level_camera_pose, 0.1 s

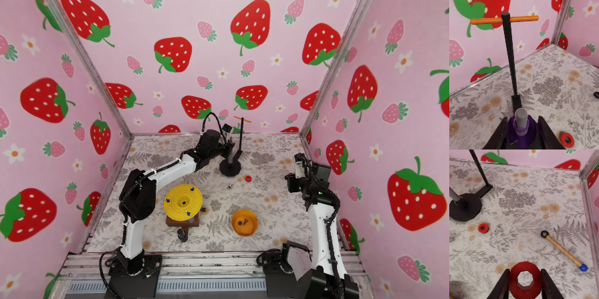R 285 690 419, -9 66 75, 99 0 12, 34. L 23 677 602, 57 43 71, 78 0 -62, 33. Camera 898, -1 77 64, 100 1 0
R571672355491566575599500512034 L506669401557543571578500438033

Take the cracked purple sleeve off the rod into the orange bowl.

R571672355491566575599500512028 L506669401557542571578500438029
